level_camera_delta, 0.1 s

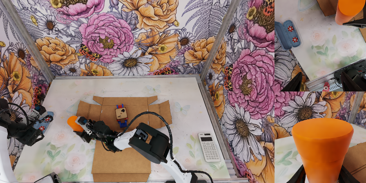R -315 778 392, -91 16 37, 38 1 93, 53. L -443 648 300, 5 95 32, 87 12 -48, 66. Camera 897, 0 77 63, 100 0 0

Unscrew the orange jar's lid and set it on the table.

R484491478503502506459 L528497498498495502501
